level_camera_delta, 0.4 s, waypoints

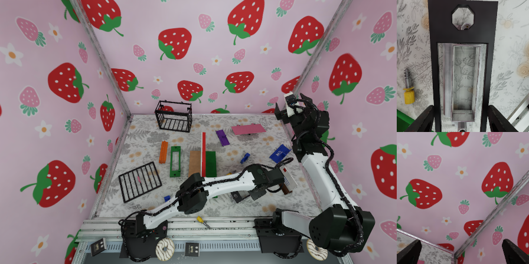R 393 456 540, -2 -10 100, 82 -57 -4, 92. L 262 786 280, 17 95 25, 46 15 -88, 60. Camera 878, 0 78 62, 100 0 0

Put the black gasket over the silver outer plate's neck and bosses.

R500500500500500500500 L503521498500502502459
